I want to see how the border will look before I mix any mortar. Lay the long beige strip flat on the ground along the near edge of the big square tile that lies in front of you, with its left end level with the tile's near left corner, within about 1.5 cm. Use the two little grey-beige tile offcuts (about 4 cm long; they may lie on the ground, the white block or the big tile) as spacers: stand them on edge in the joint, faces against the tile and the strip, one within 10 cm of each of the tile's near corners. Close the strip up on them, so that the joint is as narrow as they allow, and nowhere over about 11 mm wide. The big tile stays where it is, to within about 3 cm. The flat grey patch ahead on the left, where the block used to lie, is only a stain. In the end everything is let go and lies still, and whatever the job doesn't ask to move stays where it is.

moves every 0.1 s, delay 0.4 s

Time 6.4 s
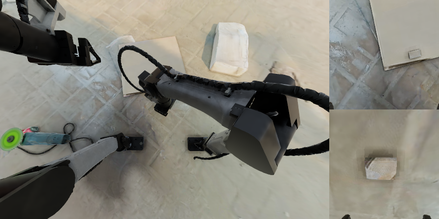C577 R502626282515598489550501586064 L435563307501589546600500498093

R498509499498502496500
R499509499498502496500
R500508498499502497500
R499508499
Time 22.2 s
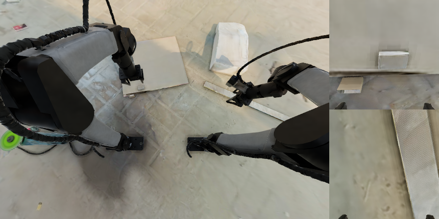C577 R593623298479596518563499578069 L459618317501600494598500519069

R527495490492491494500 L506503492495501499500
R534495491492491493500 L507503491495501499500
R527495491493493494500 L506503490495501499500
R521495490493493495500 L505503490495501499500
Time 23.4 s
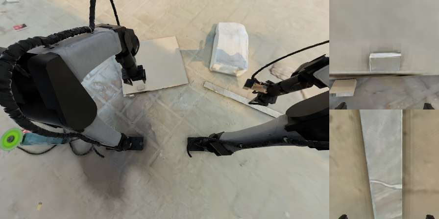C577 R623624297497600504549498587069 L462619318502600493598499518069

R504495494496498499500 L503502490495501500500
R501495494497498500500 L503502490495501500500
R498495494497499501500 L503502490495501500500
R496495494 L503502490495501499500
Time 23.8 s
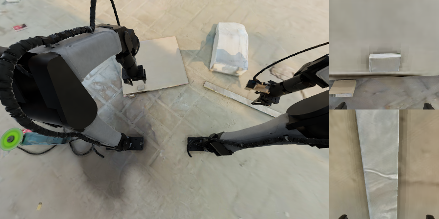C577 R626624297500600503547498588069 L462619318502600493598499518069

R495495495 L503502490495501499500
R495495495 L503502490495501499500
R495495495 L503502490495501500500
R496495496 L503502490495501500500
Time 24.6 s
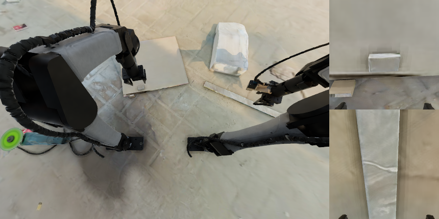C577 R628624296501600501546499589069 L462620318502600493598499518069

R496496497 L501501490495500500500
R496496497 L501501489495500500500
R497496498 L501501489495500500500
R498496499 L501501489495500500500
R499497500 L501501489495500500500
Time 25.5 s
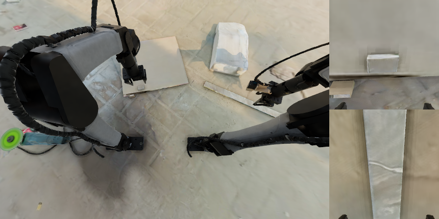C577 R627623295499600499546501589069 L462620318502600492598499518069

R499498501 L500501496
R499498501 L500501496
R499498501 L500501496
R500498501 L500501496
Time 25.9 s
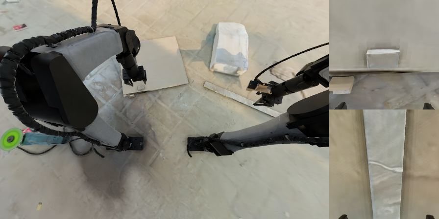C577 R627623295500600499546501589069 L463620316503599490598499518069

R500498501 L500501497
R500498500 L500501497
R499498501 L498511500493501500500
R500498501 L497520502488502499500
R500498501 L497526506486502499500
R500498500 L497524505488503498500
R500498501 L495514503491502498500
R499498501 L495509502493502498500
R499498501 L496507502495502498500
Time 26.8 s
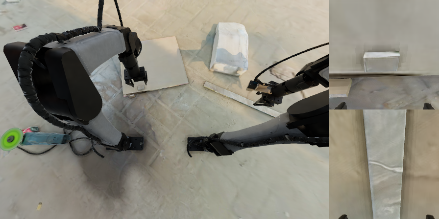C577 R627623295500600499546501589069 L463624317503598483598500518069

R500498501 L496508500495502498500
R500498500 L496508499495502499500
R500498501 L496508500496501499500
R500498501 L496507501
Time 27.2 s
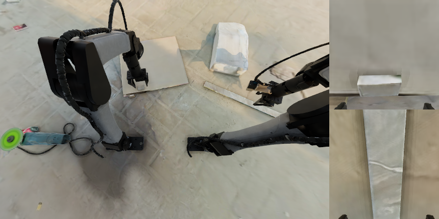C577 R627623295500600499546501589069 L463630319504596474599501517069

R499498501 L496508500
R500498501 L496505500
R500498501 L496504501
R500498501 L496503501
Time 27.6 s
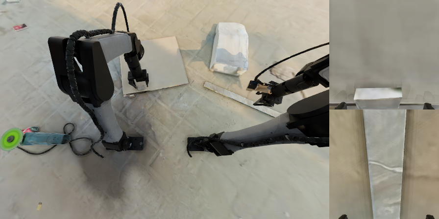C577 R627623295500600499546501589069 L463633319504595470599501516069

R500498501 L496503501
R500498501 L496503501
R500498501 L497503501
R500498500 L497503501
R500498500 L499502501
R500498500
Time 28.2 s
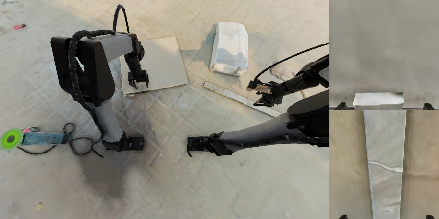C577 R627623295500600499546501589069 L463634319504595469599501516069

R499498500
R500498500
R500498500
hold
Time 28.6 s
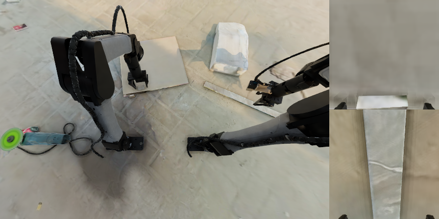C577 R627623295500600499546501589069 L462634319504595469599501516069

R500498500
R500498500
R500498500
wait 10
L500502500
L500504500
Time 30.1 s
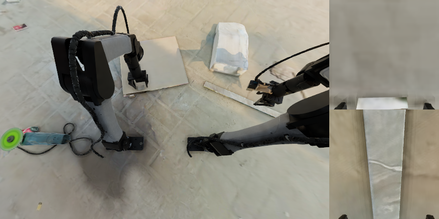C577 R627623295500600499546501589069 L462635319505595469599500515069

L500504500500500500460
L500503499500500500460
L499503499500500500477
L499503499500500500490
L499503499500500500490
L499503499500501501490
L498491499504501501490
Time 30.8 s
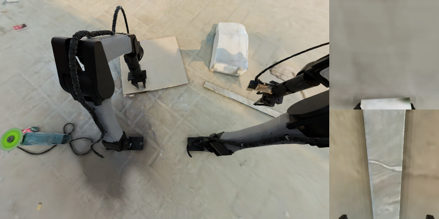C577 R627623295500600499546501589069 L462635319505595469599499516039

L498478500508501502490
L503470500515500503490
L507462501521500503490
L515466504525499504490
L524474506527498505490
L532487508528497505490
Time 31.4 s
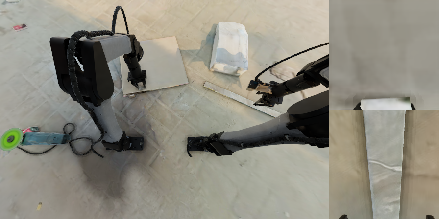C577 R627623295500600499546501589069 L462634319506595471599499516039

L535494509529496505490
L537494512531494505490
L537491516533493504490
L537489519534492503490
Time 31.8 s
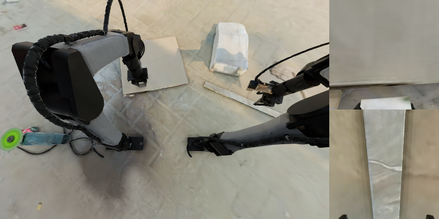C577 R627623295500600499546501589069 L467625318503600491599498514039

L537487520535492503490
L537486520535492502490
L537485519535492502490
L536483519536492501490
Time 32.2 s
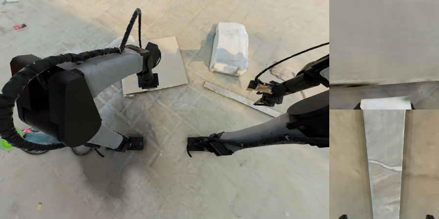C577 R627623295500600499546501589069 L480627316498599513599501512039

L536482519536491501490
L536483517536491501490
L535486516535491502490
L534489514534492503490
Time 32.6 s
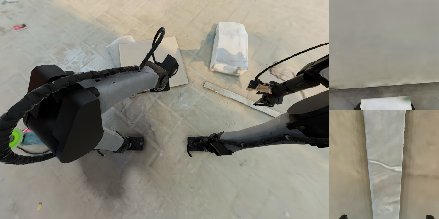C577 R627623295500600499546501589069 L492628316493593537599503513039

L533488513534492503490
L534484513535492502490
L538479514536493500490
L538477514535493499490
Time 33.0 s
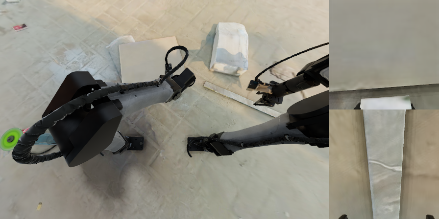C577 R627623295500600499546501589069 L504627318490581558599502514039

L535478513533493498490
L526485511528494498490
L518491509523494497490
L510490507518495497490
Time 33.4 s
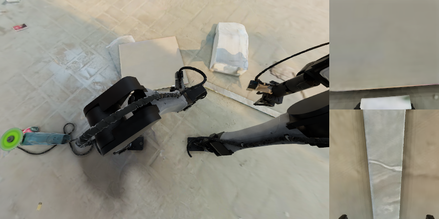C577 R627623295500600499546501589069 L516630319484561578599506516039

L507491506514496497490
L506491504511497497490
L505494503509498497490
L505496502508498498490
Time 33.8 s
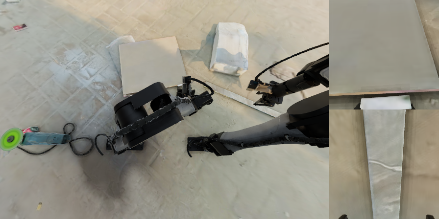C577 R627623295500600499546501589069 L524632321481544588598505519039

L504496501507498498490
L503496501507498498490
L503498501506498498490
L503499500505499498490
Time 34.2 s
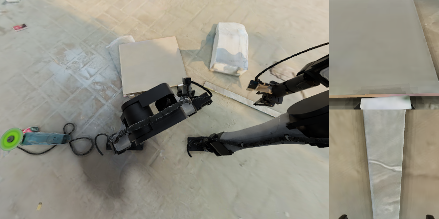C577 R627623295500600499546501589069 L524634322480540589598503521039

L503499499504499499490
L503500499503500499490
L503500498503500499490
L503500498
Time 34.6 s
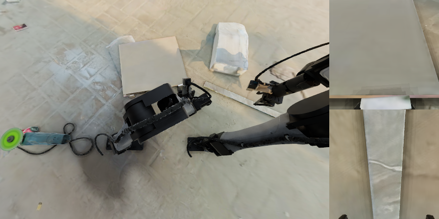C577 R627623295500600499546501589069 L525635323479537590598501522039

L502500498
L502500498
L502500498
L502500498
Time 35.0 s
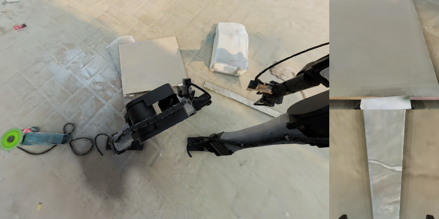C577 R627623295500600499546501589069 L525634323479536591597501522039

L502500498
L502500497
L501500497
L500500497
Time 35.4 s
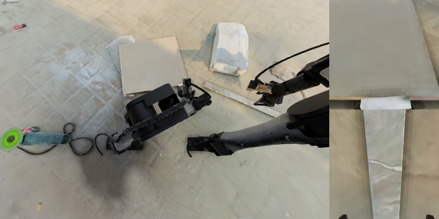C577 R627623295500600499546501589069 L525634323479536591597501522039

L500500498
L500500498
L499500498
L499500498
